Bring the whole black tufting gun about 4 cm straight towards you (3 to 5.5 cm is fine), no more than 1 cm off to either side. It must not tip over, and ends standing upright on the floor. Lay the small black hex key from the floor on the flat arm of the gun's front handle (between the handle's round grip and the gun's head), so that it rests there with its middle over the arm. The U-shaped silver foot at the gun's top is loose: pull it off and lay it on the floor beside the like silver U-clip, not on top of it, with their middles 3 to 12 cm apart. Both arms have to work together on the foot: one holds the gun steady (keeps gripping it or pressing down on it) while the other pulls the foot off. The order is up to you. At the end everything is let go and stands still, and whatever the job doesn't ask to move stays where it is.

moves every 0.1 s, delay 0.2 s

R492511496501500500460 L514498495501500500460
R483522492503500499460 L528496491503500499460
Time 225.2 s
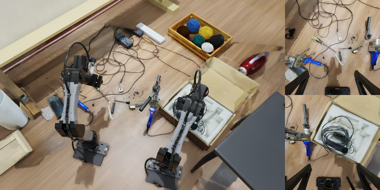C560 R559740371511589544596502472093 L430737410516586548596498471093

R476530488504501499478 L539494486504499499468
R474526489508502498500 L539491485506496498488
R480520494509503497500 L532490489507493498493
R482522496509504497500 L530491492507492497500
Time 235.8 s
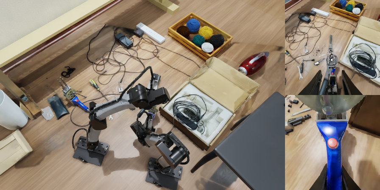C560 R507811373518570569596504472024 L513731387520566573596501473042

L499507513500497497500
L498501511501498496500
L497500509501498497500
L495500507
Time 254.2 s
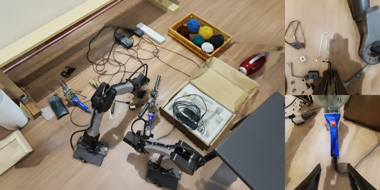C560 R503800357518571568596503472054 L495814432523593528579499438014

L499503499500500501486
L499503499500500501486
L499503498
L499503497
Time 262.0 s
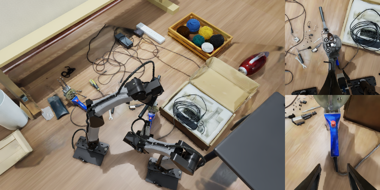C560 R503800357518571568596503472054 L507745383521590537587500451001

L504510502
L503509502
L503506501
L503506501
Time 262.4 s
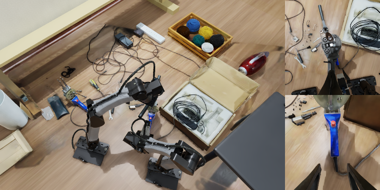C560 R503800357518571568596503472054 L508746383521591536587500451001

L503506501
L502506501
L502505501
L502504501
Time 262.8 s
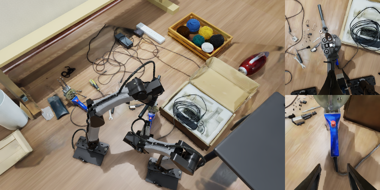C560 R503800357518571568596503472054 L508747383521591535587499451001

L501502500
hold
hold
hold
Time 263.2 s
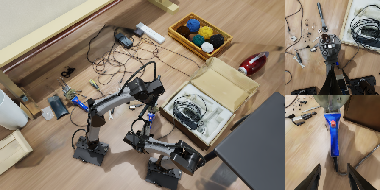C560 R503800357518571568596503472054 L508748383520592534587500451001

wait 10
L500499500500500500514
L500499500500500500513
L500499500500500500510
hold
hold
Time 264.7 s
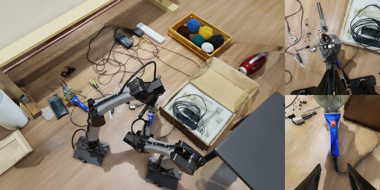C560 R503800357518571568596503472054 L508748383520592534587500451013

hold
hold
hold
L497495497502500500500
L496489494505500499500
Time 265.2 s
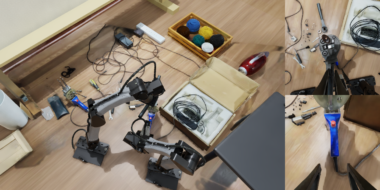C560 R503800357518571568596503472054 L509748383521592534587499451014

L493479490508500496500
L490469486512500494500
L487464485514499493500
L487465487514497493500
L490480494510496496500
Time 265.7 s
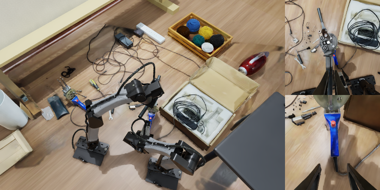C560 R503800357518571568596503472054 L508742380525588539586499448014

L493492500506496499500
L495499504504496501500
L496501503503497501500
L497501502502498501500
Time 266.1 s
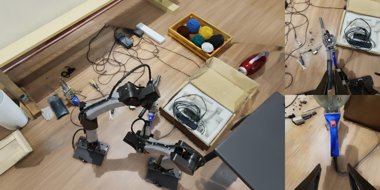C560 R503800357518571568596503472054 L506735377530583547586498448014

L497501502
L498501501
L498501501
hold
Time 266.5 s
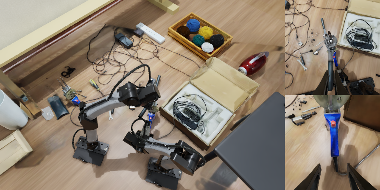C560 R503800357518571568596503472054 L505735378528583548586500450014

hold
L499498499
hold
hold
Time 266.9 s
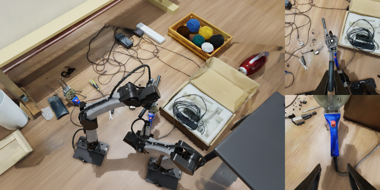C560 R503800357518571568596503472054 L505736378527583549587501451014

hold
hold
hold
hold
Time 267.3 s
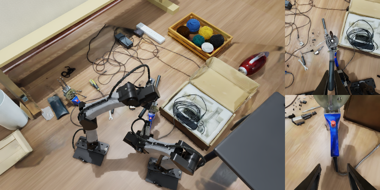C560 R503800357518571568596503472054 L505735378528582549587500450014

hold
hold
hold
hold
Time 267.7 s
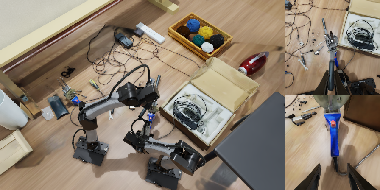C560 R503800357518571568596503472054 L505735378528582549587500450014

hold
hold
hold
hold
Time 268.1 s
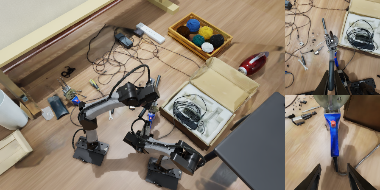C560 R503800357518571568596503472054 L505735378528582549587500450014

hold
hold
hold
hold
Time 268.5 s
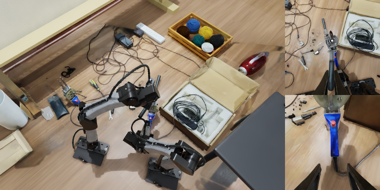C560 R503800357518571568596503472054 L505735378528582549587500450014

done
